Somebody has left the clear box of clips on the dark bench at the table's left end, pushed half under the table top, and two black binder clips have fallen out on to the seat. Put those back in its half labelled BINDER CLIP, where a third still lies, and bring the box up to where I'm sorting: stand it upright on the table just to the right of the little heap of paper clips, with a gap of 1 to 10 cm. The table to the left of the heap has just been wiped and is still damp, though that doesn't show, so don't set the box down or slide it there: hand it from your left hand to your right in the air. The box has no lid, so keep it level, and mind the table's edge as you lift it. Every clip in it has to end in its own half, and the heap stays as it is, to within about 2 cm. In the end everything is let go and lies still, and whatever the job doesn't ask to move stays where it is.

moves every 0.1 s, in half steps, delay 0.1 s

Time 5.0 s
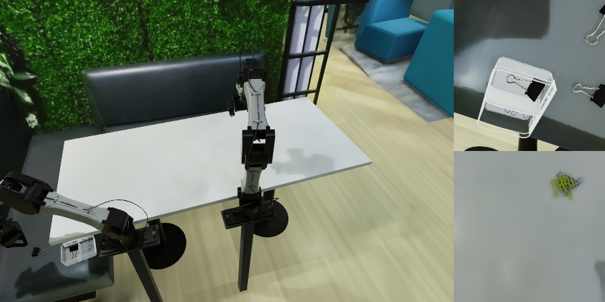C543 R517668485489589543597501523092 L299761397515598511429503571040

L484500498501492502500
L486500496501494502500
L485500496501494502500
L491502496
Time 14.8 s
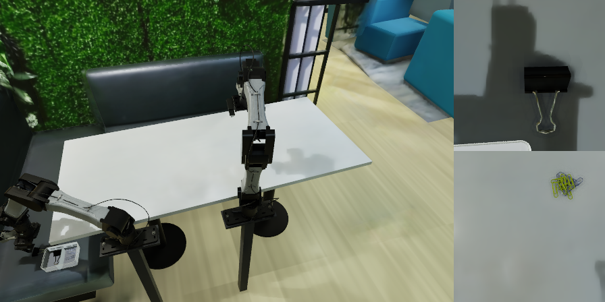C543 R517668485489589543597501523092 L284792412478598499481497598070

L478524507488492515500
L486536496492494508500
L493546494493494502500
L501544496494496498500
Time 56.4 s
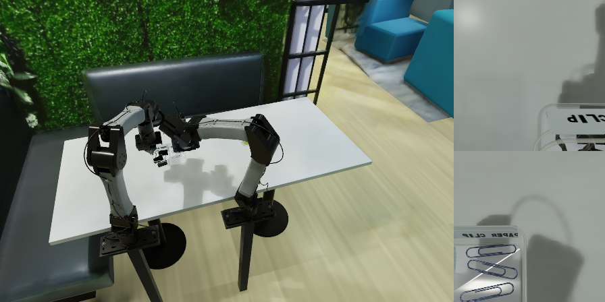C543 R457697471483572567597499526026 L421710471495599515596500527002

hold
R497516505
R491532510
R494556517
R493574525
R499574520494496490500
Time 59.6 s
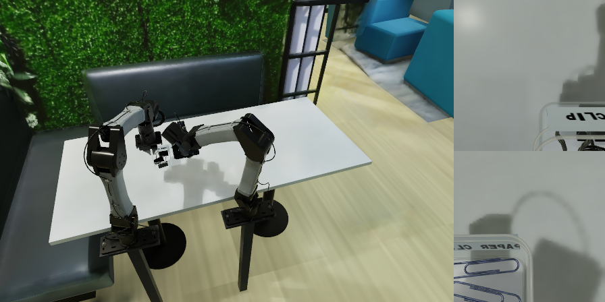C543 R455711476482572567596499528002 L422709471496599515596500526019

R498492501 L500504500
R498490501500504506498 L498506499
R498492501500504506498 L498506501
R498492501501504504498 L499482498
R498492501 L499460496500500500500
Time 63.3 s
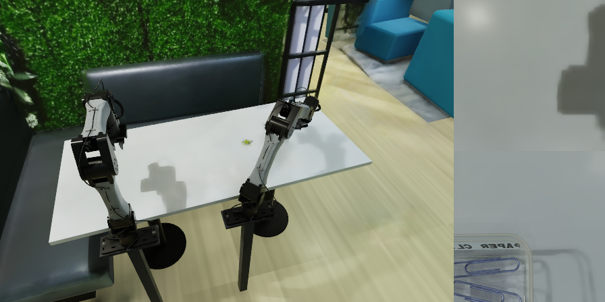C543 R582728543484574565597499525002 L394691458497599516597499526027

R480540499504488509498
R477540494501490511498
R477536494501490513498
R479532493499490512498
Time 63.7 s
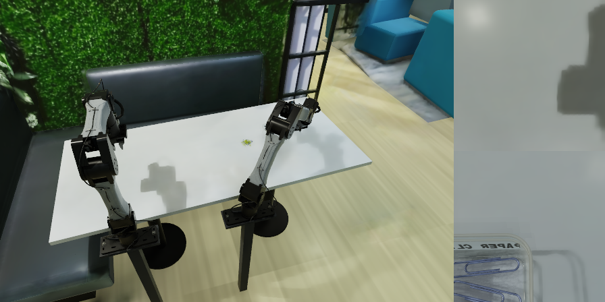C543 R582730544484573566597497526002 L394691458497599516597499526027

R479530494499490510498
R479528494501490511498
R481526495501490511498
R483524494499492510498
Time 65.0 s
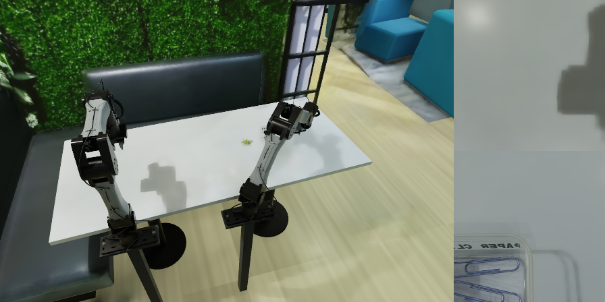C543 R579734543477572566595502531006 L394691458497599516597499526027

R502500501498502499516
hold
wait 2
R505466497503502497500
R510434494508502494500
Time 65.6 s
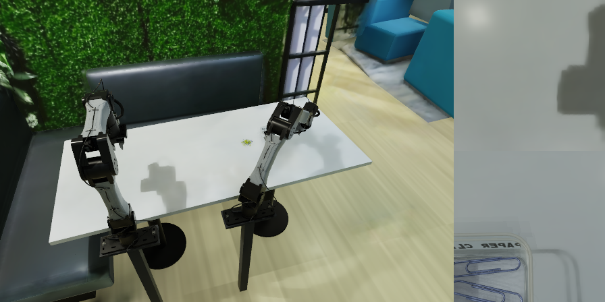C543 R579734543477572566595503531027 L394691458497599516597499526027

R512406487506502491500
R516376479509502490500
R512352470504502486500
R508340463497500481500
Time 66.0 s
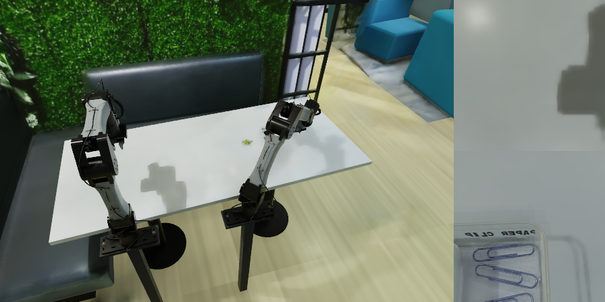C543 R578728538475574562595507529027 L394691458497599516597499526027

R506346470496498476500
R506358477499498473500
R508410484495498478500
R507456487491498485500
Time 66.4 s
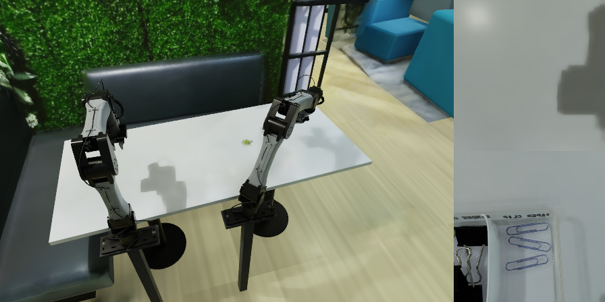C543 R577711531478580555596507528027 L394691458497599516597499526027

R507474496497498487500
R507478504501496488500
R504480507503496490500
R504478509504496491500
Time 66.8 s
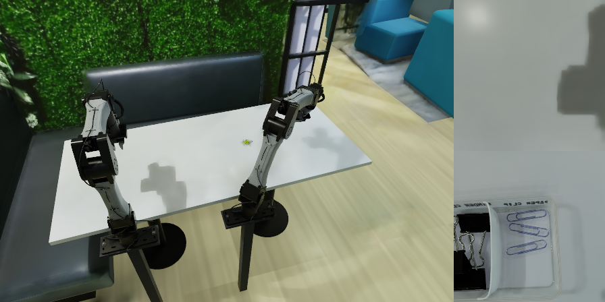C543 R577709529480583552596506528027 L394691458497599516597499526027

R504480509504496491500
R502480509504496493500
R500482508504496493500
R498488506
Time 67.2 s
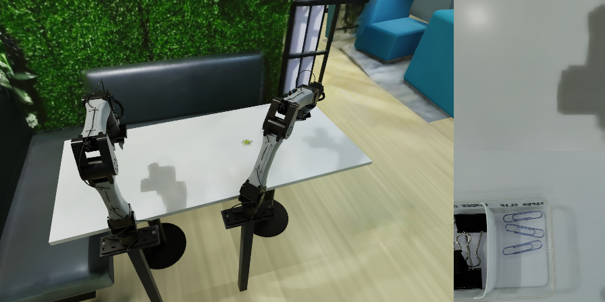C543 R578708529481583552596503528027 L394691458497599516597499526027

R498494501
R499494502
R500494500
R500494500
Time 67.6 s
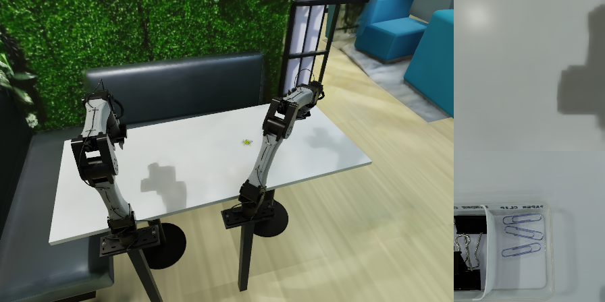C543 R578707530482583552595502530027 L394691458497599516597499526027

R500496500
R500496500
R500496500
R500496500
R500496500
R500496500
R500496500
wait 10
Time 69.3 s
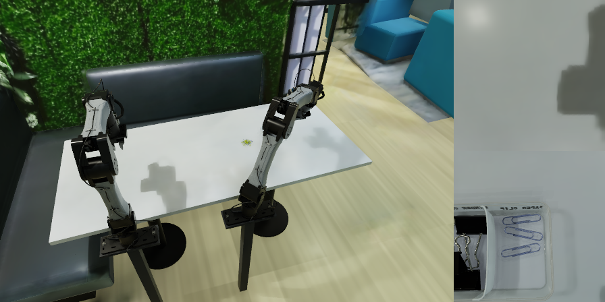C543 R578707530482583553595502530027 L394691458497599516597499526027

done
